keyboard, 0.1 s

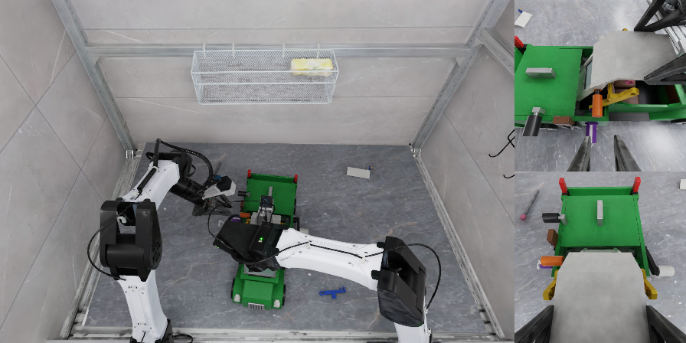R 16 740 392, 10 70 71, 99 1 -14, 84. L -89 743 465, 78 61 -10, -12 -1 -99, 24. Camera 899, 0 78 63, 100 0 0

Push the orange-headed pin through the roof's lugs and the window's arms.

R> x41 L> f2
